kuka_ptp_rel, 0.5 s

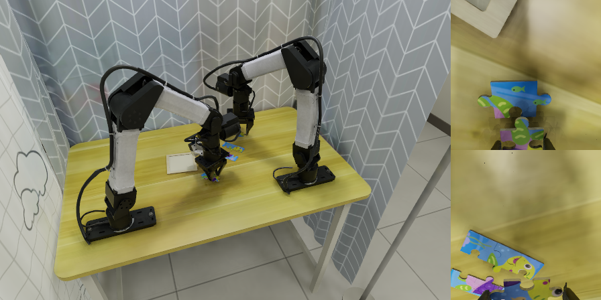R joints 30 99 68 -60 1 47, 259 -160 66, -1 0 -100, -29 -96 1, 49. L joints -72 107 67 -48 0 -97, 103 -8 23, 2 -4 -100, 43 -90 5, 28. Camera -637 188 752, 74 -24 -63, -31 -95 0

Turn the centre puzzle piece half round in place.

R: GRIP(47.0)
L: PTP_REL {A1 -0.47, A2 1.38, A3 0.23, A4 -0.10, A5 -0.28, A6 -0.40}
L: GRIP(26.5)
